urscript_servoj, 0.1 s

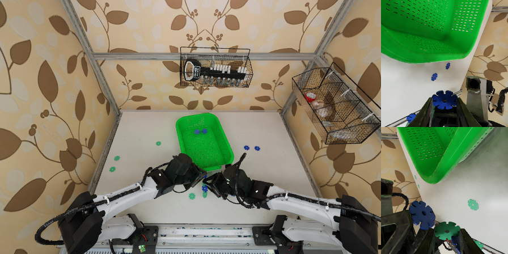R joints 56 68 34 -3 -5 90, 183 -7 128, 36 71 -60, -35 -50 -79, 31. L joints -48 71 41 -8 12 -84, 215 11 146, 34 -71 -62, 33 -52 78, 31. Camera -114 63 882, 64 0 -77, 0 -100 0
servoj([0.9795, 1.1891, 0.5849, -0.0449, -0.0908, 1.5740]) # right
rq_move(171) # right
servoj([-0.8452, 1.2448, 0.7072, -0.1386, 0.2118, -1.4671]) # left
rq_move(170) # left

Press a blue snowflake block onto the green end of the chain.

rq_move(200) # right
servoj([-0.8591, 1.2294, 0.6726, -0.0983, 0.1964, -1.4838]) # left
rq_move(201) # left
